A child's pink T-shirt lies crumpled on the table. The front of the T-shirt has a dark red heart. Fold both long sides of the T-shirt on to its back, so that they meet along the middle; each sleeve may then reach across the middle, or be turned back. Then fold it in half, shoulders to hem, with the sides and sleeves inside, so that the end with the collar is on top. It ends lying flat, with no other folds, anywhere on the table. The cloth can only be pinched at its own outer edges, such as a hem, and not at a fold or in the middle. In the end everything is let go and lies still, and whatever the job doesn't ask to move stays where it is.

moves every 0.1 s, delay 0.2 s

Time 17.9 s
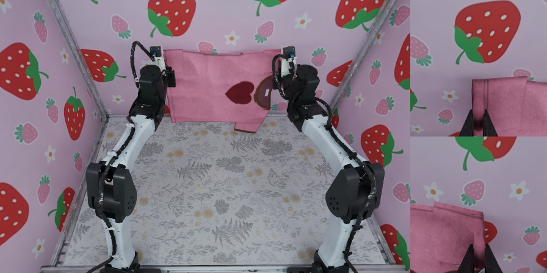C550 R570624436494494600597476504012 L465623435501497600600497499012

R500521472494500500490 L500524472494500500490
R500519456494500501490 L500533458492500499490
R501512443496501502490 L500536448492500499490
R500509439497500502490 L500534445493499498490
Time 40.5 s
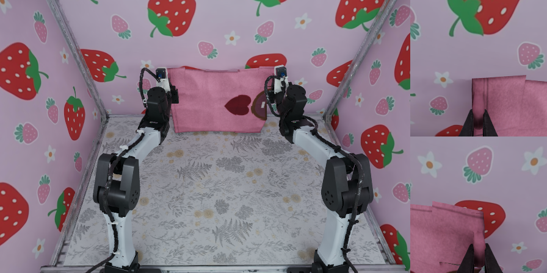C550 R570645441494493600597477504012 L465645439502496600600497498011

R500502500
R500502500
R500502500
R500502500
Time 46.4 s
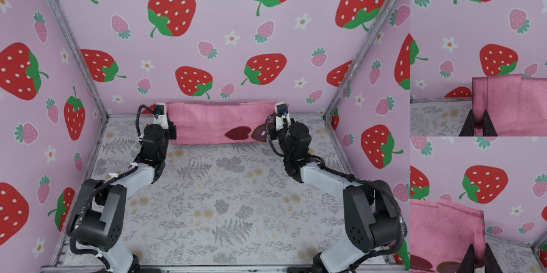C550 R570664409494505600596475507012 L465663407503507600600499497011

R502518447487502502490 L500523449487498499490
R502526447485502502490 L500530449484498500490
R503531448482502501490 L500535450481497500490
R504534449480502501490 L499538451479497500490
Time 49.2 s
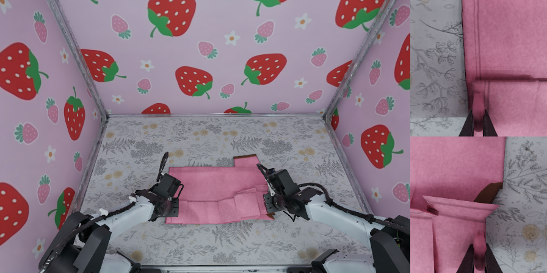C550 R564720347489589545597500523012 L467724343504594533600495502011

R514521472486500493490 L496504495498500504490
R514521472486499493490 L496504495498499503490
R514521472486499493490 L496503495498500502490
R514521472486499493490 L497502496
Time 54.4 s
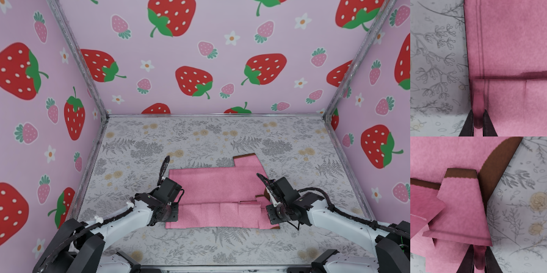C550 R567724335493594532597499524012 L467723338503595531600496501011

R503504498 L497505497
R502503499 L497504497
L498502499
hold
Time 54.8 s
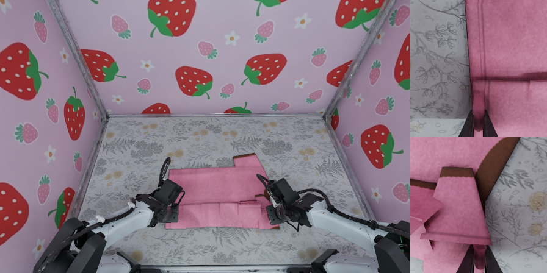C550 R568725335495594534597497523012 L467724338501595532600498502011

hold
hold
hold
hold
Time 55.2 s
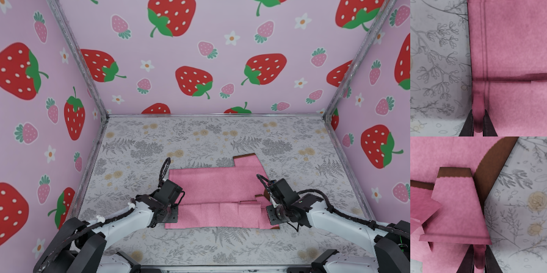C550 R568725336495594534597497522012 L466724337501595532600498502011

hold
R501492500 L499492500
R501484501 L499484501
R503468505 L497468505
R502451512499499501490 L497452512499500499490
R504444518496499502490 L496444518496500499490
R506447518490499501490 L493447519490501500490
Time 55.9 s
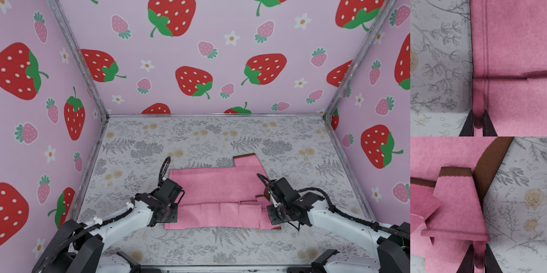C550 R568722336496594533597496522012 L466721338500595531600499502011

R506462515480497500490 L493462516480502500490
R504476513471496500490 L494476513470503500490
R503488513465496501490 L496489512464503500490
R501492512462496502490 L497493512461503498490
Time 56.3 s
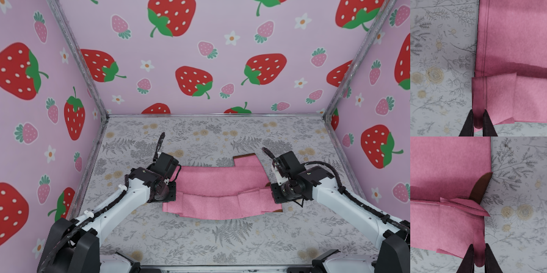C550 R569706347496596527598499519012 L465705349499597526600499505011

R500495505466496503490 L499496505466503497490
R499495498471496504490 L498496498470503497490
R500493487480497503490 L498494486479502497490
R500491484486498503490 L499491484486502497490
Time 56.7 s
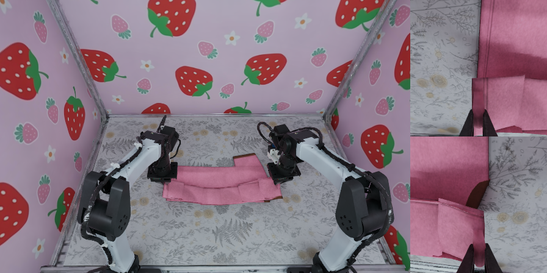C550 R570705357497600497598503520012 L465705360498600495600502505011

R500491484491498503490 L498491484491501497490
R500491487493499503490 L498491488493500497490
R500492491495499503490 L499492492495499497490
R500492492495499503490 L499492493496499497490
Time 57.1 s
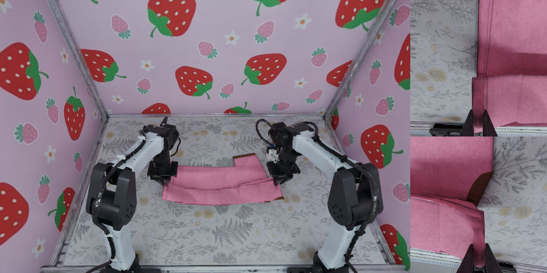C550 R570705355497599487598506521012 L465705358498599484600502502011

R500494494496500502490 L499494494497499498490
R500496495497500501490 L499496495
R500499496 L500497497
R500500498 L500498499
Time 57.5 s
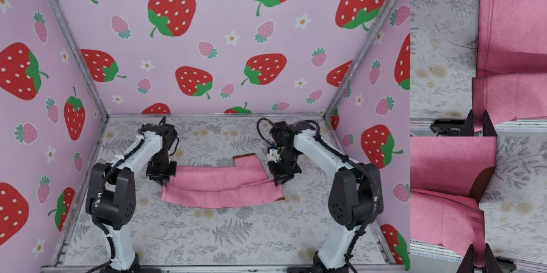C550 R570703354495599484597509521012 L464704357500598481600501502011

hold
hold
hold
hold
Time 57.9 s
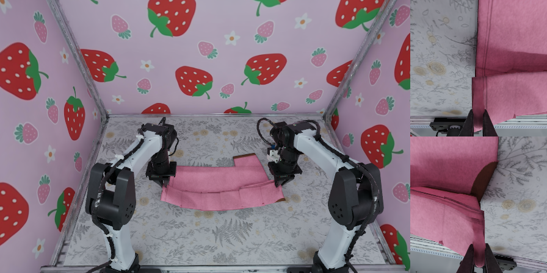C550 R570703353494598482597509521012 L464703356500598480600500503011

R500500507 L500498507
R500499513 L500497513
R500499521 L500499522
R501500525 L500504526
R501506509501499500490 L500514508
R502511490502499500490 L500518490499501501490
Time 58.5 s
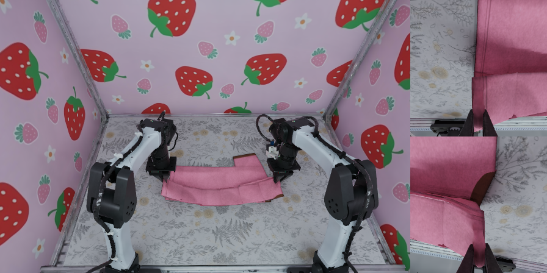C550 R570702358494598483597509521012 L465701361501599483600499503011

R501513472506499500490 L501519471504501501490
R498510466513499500490 L503517466511501500490
R495508471522500501490 L506514472520501499490
R492511477527500501490 L509516480526500499490
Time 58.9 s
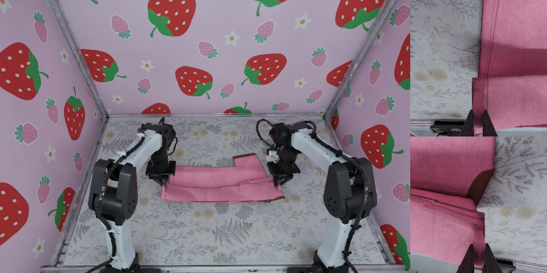C550 R571708354495598480597509520012 L463707356500598479600500503011

R492520485529501500490 L509524487528499500490
R493527491530502500490 L509530491529498500490
R493531499531503500490 L509534499530498500490
R493531505532504501490 L509535505531497500490
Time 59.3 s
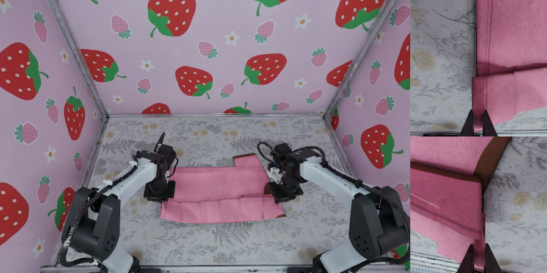C550 R570713340494600498597506525012 L464712342501600497600499501011

R493524514528504502490 L509528514527497499490
R493517519524504503490 L508521519523497499490
R493506523519504503490 L508509523518497498490
R494500520515504503490 L507502520514498498490
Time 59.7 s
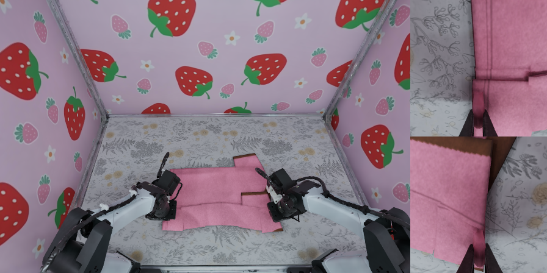C550 R569725334496598517596500526012 L465724336500599516600500500011

R495495516512503502490 L505499516510498499490
R497496512509502501490 L504499511507499500490
R498497509508502501490 L503500508506499500490
R499497508507502501490 L502500507506499500490
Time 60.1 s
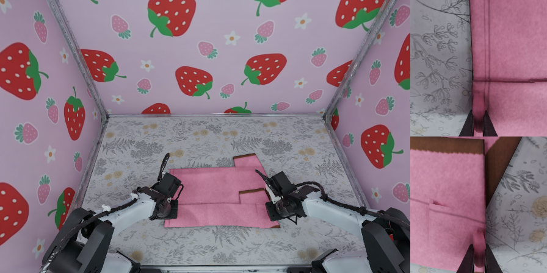C550 R568727337495597525597499524012 L466725339501597524600499502011

R499497507506501501490 L502501506505499500490
R499497505504501501490 L501500505503499500490
R499499503 L501499504
L501499502
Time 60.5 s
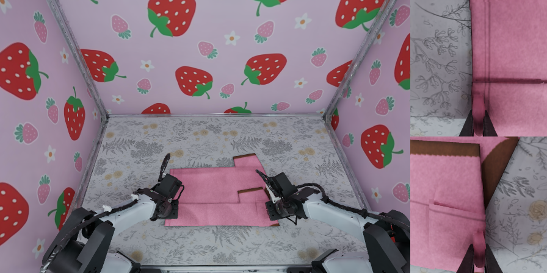C550 R568726339495595530597498523012 L466725340500596528600499502011

hold
hold
hold
hold
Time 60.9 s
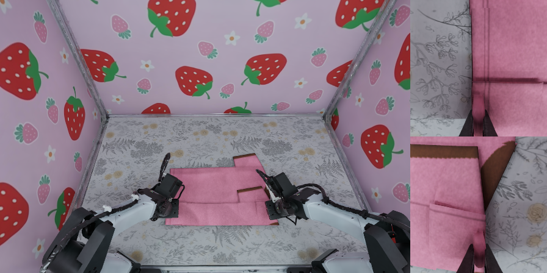C550 R568726340494595532597498523012 L466725341500596529600499503011

hold
R500500499500500500529 L500500499500501500530
R500500499499500500529 L500500500500501500530
R500500499500500500522 L500500500500501500522
hold
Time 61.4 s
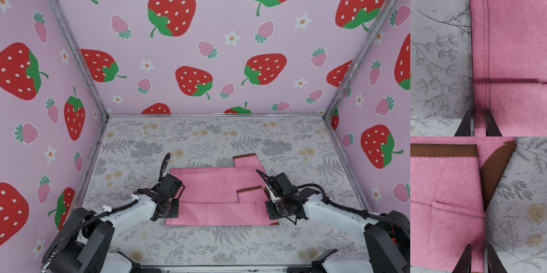C550 R568726340494595531597498523028 L466725341500596529600499503029

hold
hold
R501498499 L500498499
R501496498 L500496498
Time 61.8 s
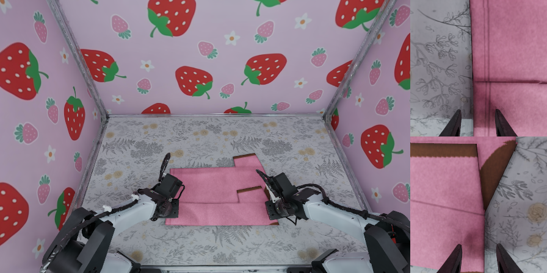C550 R568726339494595532597498523039 L466725341500596529600499503040

R501491497 L500491497
R502486495 L500487495
R501475495499499499500 L498476493
R499465497499498499500 L497465494498501500500
R492459507498491498500 L489453500498505498500
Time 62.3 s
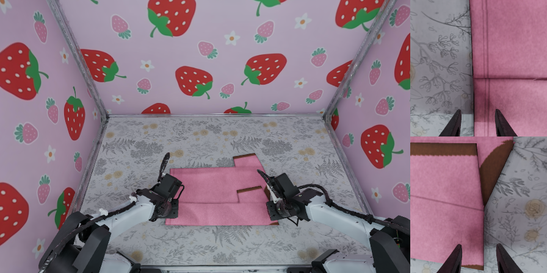C550 R568724338494595532597499523039 L466723341501595530600498502040

R488460512497485496500 L480449502497510497500
R480471522494473493500 L464451507497519496500
R473483528491464491500 L456454509497527494500
R466493535490456490500 L451457514503536494500
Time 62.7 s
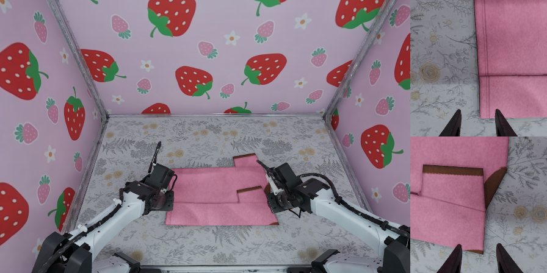C550 R565711342492594533595497530039 L462708344505594534600495499040

R462496539491450492500 L453459517510543493500
R460497541492447494500 L463464518515544494500
R459497541492445495500 L472468518519542495500
R459498541492445497500 L487475515518535496500
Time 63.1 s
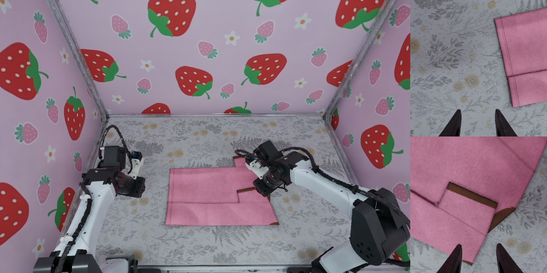C550 R555707355491597523576491564039 L441693351514592537598493479040

R461499540491444498500 L496479512517528496500
R462507537491449499500 L503485508512519496500
R465515535491455499500 L506489506508513495500
R471524527491466499500 L507491505505508495500
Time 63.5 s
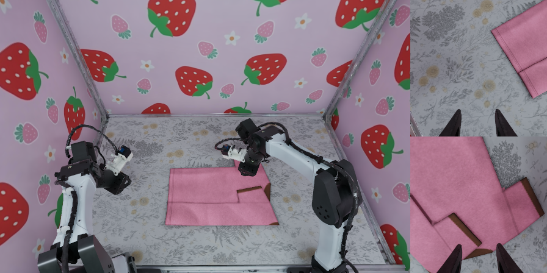C550 R541706374486598514534491594039 L433688355526586544588498452040

R475529522491474499500 L506492505503505495500
R483527510491483500500 L504492504502503495500
R488523505492489500500 L504493504502502495500
R495515496493494500500 L503495503502501496500
